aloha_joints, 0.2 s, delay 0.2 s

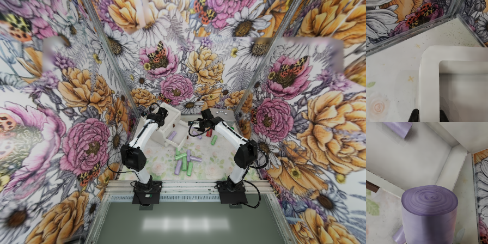R joints 27 103 93 -43 -15 -63, 404 -53 219, 42 49 -77, 89 -5 45, 23. L joints -17 98 97 -69 -44 -71, 388 308 261, 44 59 -68, 85 -51 11, 17. Camera -128 55 901, 65 -1 -76, -1 -100 1
[-0.297, 1.710, 1.690, -1.208, -0.771, -1.234, 0.18, 0.465, 1.792, 1.631, -0.753, -0.258, -1.096, 0.24]

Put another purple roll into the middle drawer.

[-0.297, 1.710, 1.690, -1.208, -0.771, -1.234, 0.03, 0.585, 2.188, 2.117, -0.801, -0.287, -1.806, 0.10]
